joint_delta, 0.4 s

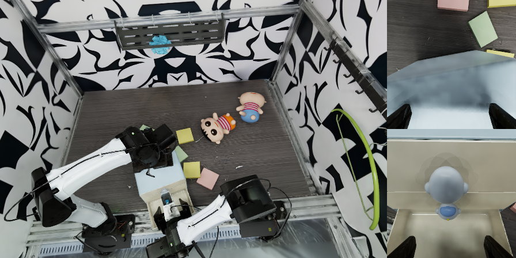R joints 108 110 69 -51 56 92, 35 51 81, 79 23 -57, 28 -96 1, 75. L joints -57 84 77 -77 -10 -62, 172 94 176, 21 -1 -98, 10 -100 3, 88. Camera -170 -38 909, 55 -3 -83, -8 -100 -2

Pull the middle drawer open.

R468498464602562437501 L503508483506511502500
